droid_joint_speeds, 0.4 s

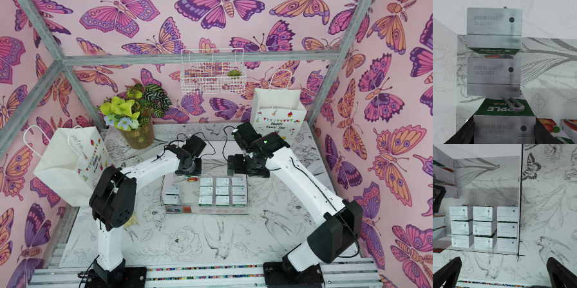R joints 30 88 89 -73 4 33, 291 -149 228, 30 11 -95, -4 -99 -12, 92. L joints -37 116 89 -43 -13 -32, 395 59 87, 40 -2 -92, -3 -100 0, 50. Camera -133 -40 919, 62 -1 -78, -3 -100 -1

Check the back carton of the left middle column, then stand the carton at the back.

[-0.01, 0.01, 0.02, -0.02, -0.02, -0.01, 0.00, 0.00, -0.01, -0.01, 0.01, -0.01, -0.01, 0.57]
